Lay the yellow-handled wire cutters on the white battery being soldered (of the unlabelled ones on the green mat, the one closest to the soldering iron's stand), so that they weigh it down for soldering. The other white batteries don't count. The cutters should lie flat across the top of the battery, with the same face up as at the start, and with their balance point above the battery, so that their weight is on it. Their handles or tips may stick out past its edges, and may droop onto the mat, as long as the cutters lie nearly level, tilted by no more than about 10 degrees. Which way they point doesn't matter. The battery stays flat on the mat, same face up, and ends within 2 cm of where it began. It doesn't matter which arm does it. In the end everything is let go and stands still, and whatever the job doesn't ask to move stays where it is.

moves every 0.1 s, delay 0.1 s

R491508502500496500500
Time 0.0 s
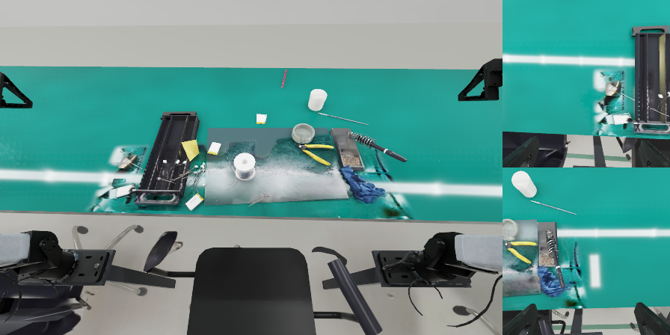C557 R622571339500587549600502496094 L370574340500590544600501499095

R482516504501492500500
R472525506501488500500
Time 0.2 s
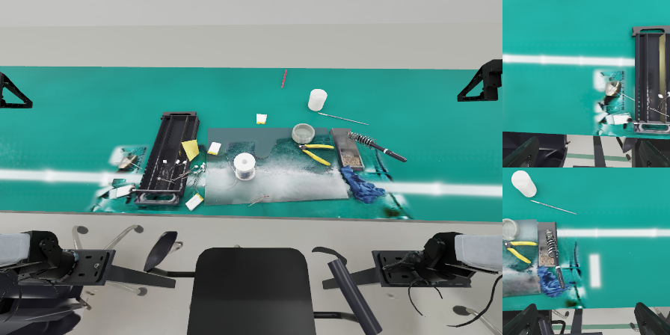C557 R621574339499588548600502498094 L370574340500590544600501499095

R467525508504485500500
R468519510506485500500
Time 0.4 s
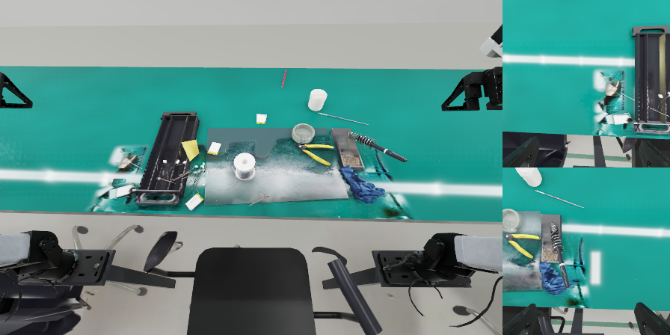C557 R616580339495589545600503505094 L370574340500590544600501499095

R468518512507484500500
R466519514508483501500
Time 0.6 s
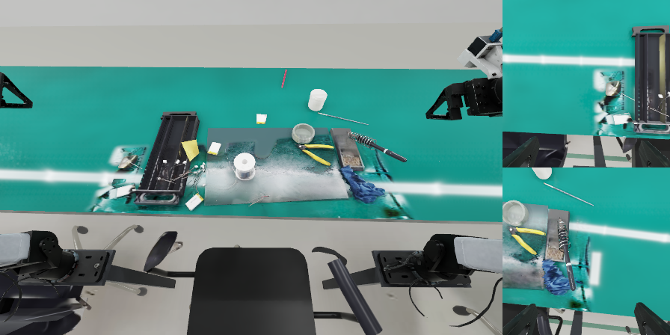C557 R611585341492589546599502513094 L370574340500590544600501499095

R465520513507482501500
R464521513507482502500
